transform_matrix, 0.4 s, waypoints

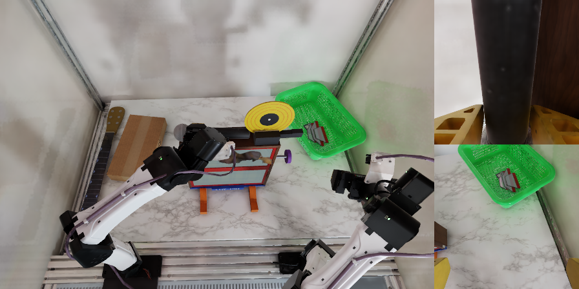R 176 -383 342, 75 -14 -65, -20 -98 -1, 92. L 312 58 367, 86 -2 -51, -51 7 -86, 33. Camera -104 1 986, 52 0 -85, -2 -100 -1
right matrix: 0.636 -0.196 0.746 0.176 -0.132 -0.981 -0.145 -0.383 0.760 -0.007 -0.650 0.342; gripper: 0.092
left matrix: -0.054 -0.511 0.858 0.312 -0.997 0.069 -0.022 0.058 -0.048 -0.857 -0.513 0.367; gripper: 0.033

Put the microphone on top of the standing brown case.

right matrix: 0.636 -0.195 0.747 0.176 -0.132 -0.981 -0.144 -0.383 0.760 -0.007 -0.650 0.342; gripper: 0.093
left matrix: -0.052 -0.512 0.857 0.306 -0.997 0.069 -0.019 0.058 -0.050 -0.856 -0.514 0.359; gripper: 0.020
